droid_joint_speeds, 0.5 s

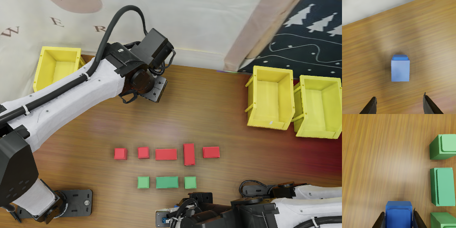R joints 99 68 32 -24 6 8, -27 -35 65, 1 51 -86, 100 -1 1, 31. L joints -42 108 82 -50 -3 -15, 309 45 86, 22 -12 -97, -44 -90 1, 53. Camera 49 -2 728, 27 -2 -96, -2 -100 1

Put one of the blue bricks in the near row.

[0.00, 0.06, -0.07, 0.13, 0.00, 0.00, 1.00, 0.00, 0.04, -0.07, 0.11, 0.01, 0.00, 0.41]
